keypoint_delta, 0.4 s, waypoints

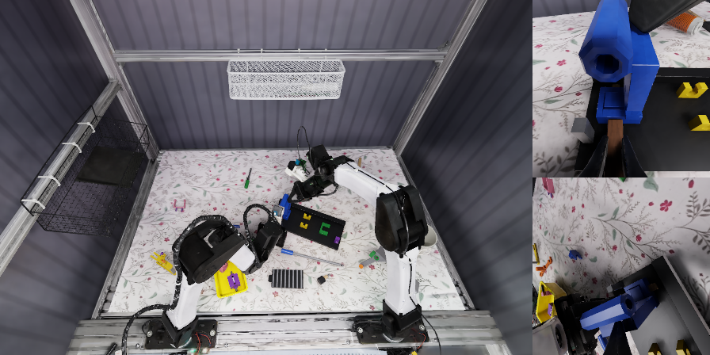R 88 766 521, -64 77 0, 67 55 50, 0. L 46 849 474, 35 43 83, 92 0 -39, 14. Camera 872, 0 78 63, 100 0 0

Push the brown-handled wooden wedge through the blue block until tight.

R498473493502501494502502492 L494495489509504495481503505
